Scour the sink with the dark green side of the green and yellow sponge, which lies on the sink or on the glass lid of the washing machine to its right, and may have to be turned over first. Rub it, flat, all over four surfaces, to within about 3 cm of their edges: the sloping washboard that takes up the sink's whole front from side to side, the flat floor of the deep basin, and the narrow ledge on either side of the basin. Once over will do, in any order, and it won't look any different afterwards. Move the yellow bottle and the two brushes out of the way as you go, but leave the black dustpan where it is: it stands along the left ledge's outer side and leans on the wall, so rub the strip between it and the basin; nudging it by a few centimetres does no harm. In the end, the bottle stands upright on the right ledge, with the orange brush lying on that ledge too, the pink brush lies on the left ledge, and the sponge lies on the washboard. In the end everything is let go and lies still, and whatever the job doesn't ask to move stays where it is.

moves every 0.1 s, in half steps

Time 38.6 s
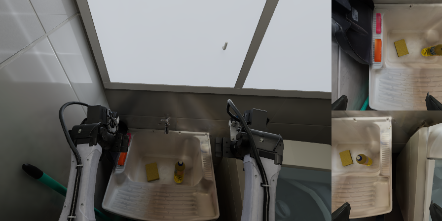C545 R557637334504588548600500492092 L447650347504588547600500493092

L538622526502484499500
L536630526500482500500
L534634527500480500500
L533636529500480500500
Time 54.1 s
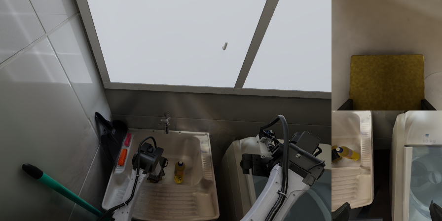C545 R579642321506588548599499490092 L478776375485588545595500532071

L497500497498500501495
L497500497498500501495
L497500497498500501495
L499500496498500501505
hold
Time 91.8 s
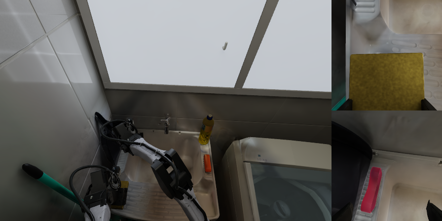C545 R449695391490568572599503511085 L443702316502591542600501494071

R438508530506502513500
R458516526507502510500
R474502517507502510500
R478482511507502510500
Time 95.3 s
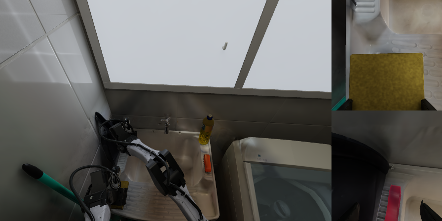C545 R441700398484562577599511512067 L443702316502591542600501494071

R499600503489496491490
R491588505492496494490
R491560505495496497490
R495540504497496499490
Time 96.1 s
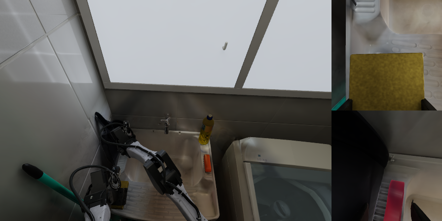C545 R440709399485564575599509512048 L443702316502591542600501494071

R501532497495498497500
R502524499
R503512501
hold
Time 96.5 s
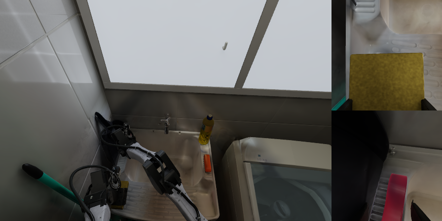C545 R440713398485566574599508513048 L443702316502591542600501494071

R501496504
R501496502
hold
hold
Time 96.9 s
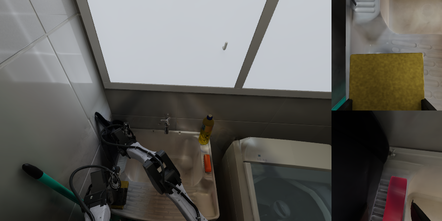C545 R440712398484565574599509513048 L443702316502591542600501494071

R502502499500500500468
R502502499500500500468
R502502499499500498486
R501504497499500498494
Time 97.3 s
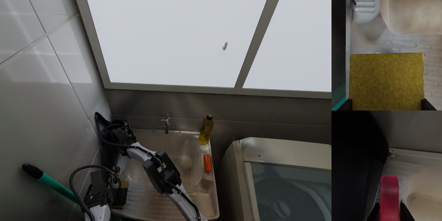C545 R440712399484565574599509513022 L443702316502591542600501494071

R501502497499500498494
R501502497499500498494
R501502497499500498504
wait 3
R506478498
R512454498
R542436495
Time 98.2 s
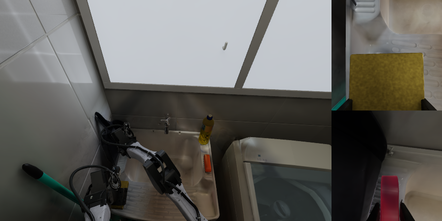C545 R441712397486567573599507513022 L443702316502591542600501494071

R570416495
R605420473508500504500
R621428453514498504500
R630452427511496501500 L506498525
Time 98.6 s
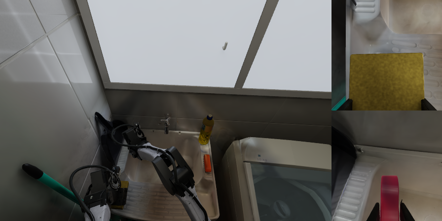C545 R459706392487564576599506512022 L443702317502591542600501494071

R629474412510496497500 L511496553
R632486414505494496500 L520494596499496503500
R638488418505494496500 L524482635501492504500
R641480434502494499500 L525472662506488504500
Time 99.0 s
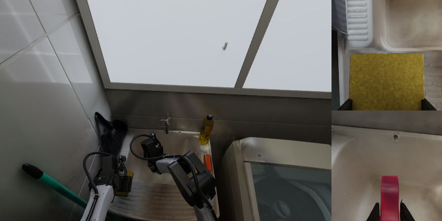C545 R483706378489563577599503512022 L447703333503591541600501491071

R643478442501494502500 L521476665506486504500
R640476457497492505500 L517478671508488504500
R636478465494490506500 L514480674508490504500
R603480475494488508500 L508486676507494502500
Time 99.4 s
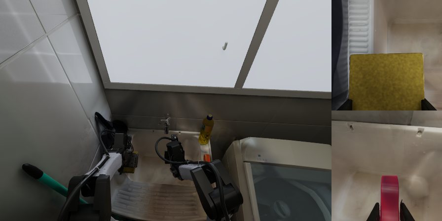C545 R510704373491565575600504509022 L449702360500591541600502495071

R572482477496484508500 L502490678509496501500
R525488479498484507500 L493494676510500499500
R500490481500486506500 L488498672509502495500
R489490485501488504500 L490512631507504496500
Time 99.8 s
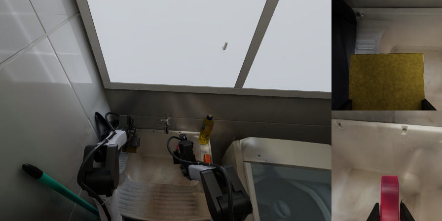C545 R517704372487567573599506512022 L448703389500589545600502496071

R491490486501492504500 L490526593505504496500
R494488489501494504500 L501536548503504497500
R496488489501496504500 L506536532503504497500
R498490492 L507534517
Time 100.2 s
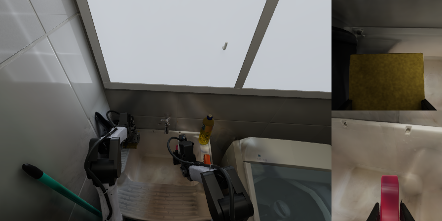C545 R516703370484566573599507515022 L447709397501588547600501496071

R501496496 L507538510
L506544504
L505552496496504499500
L505546490493504498500
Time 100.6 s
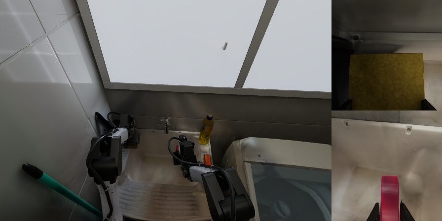C545 R516703370484566573599507515022 L447713399501587549600501496071

L505534490493504498500
L506522494
L504518494
L504518494
L504518494
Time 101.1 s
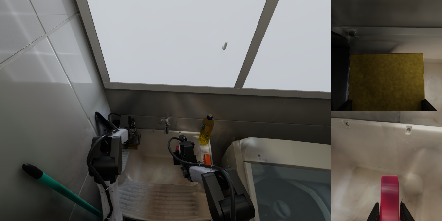C545 R516703370484566573599507515022 L447714398501588548600501495071

L503516495
L503514495
L503514495
L503512495
L503512495
L503512495
L502512472494494500490
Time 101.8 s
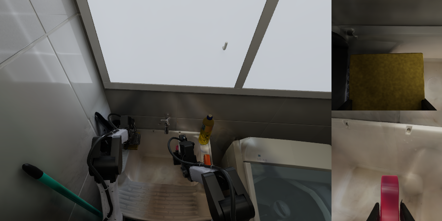C545 R516703370484566573599507515022 L447715398502588548600501495071

L503512449490486501490
L502512422485476500490
L499512398479466500490
L501518386479454500490
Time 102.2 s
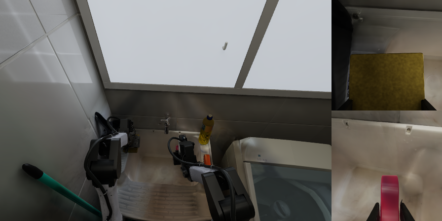C545 R516703370484566573599507515022 L447714391499588548600500502071

L505518385484446501490
L506518382486440502490
L501518380486438502490
L494518378486446502490
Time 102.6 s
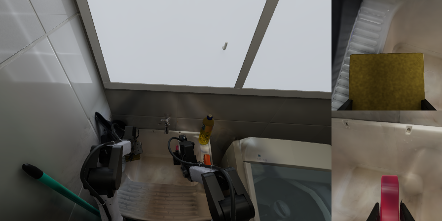C545 R516703370484566573599507515022 L449714378489589545597500523071

L489518375486456502490
L485518375489466504490
L484520377489474504490
L484518377488480502490
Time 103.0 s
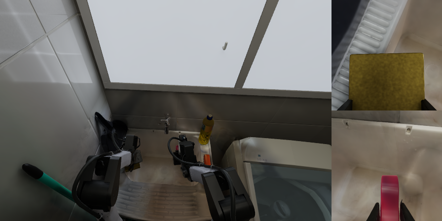C545 R516703370484566573599507515022 L449714364484588544594501534071

L486518376486484502490
L488516384488486502490
L490518390488488502490
L492518415488490502490
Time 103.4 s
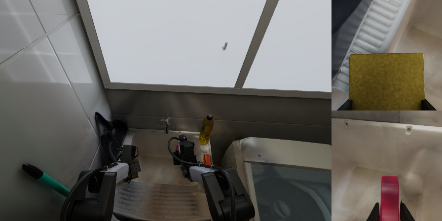C545 R516703370484566573599507515022 L448714351483588543593501536071

L493518439488490502490
L494518456488490502490
L494514462490490501490
L495512466490490501490
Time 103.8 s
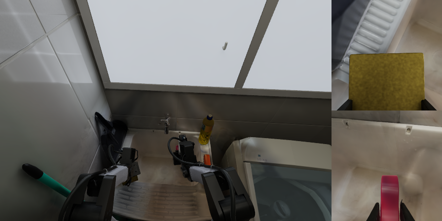C545 R516703370484566573599507515022 L448715349482589542593501537071

L495510466490492501490
L494510468490492501490
L495510470492494502490
L495510470492494502490
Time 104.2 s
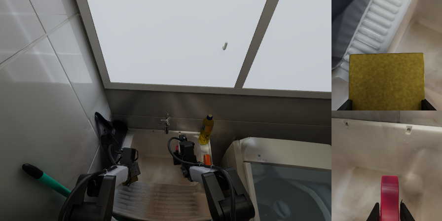C545 R516703370484566573599507515022 L448715348482589542593501537071

L495510470492494502490
L495510472492494501490
L495508472492494501490
L495508472492494501490
L502490487501494502505
L508472499507494502500
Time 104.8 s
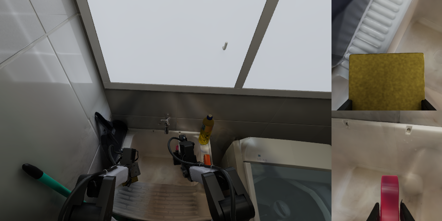C545 R516703370484566573599507515022 L448715347481589541593502538071

R473500502502500499500 L523450486506500500500
R445500505504500499500 L537428478508506499500
R399500513508502499500 L513428443508526498500
R364502522510504499500 L485430427513540496500
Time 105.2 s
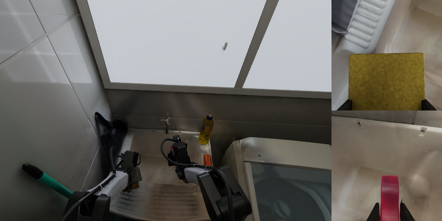C545 R505703369482565574598506519022 L450710336485592537595503531071

R347500541508508499500 L464442407509554495500
R347490553509512501500 L464450408508564498500
R352484568507514502500 L479456435510564499500
R353484572503514503500 L490460457515562500500
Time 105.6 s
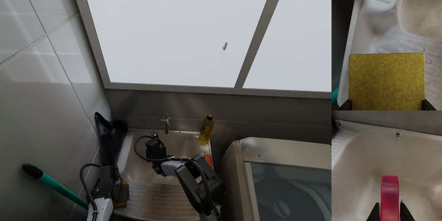C545 R479702376482564574598504521022 L443706316496594534599500513071

R353484579501514504500 L501468489515548501500
R352482581501512504500 L505472509516536503500
R345482581502510506500 L506474519516522503500
R339484581500508506500 L501476516514512504500
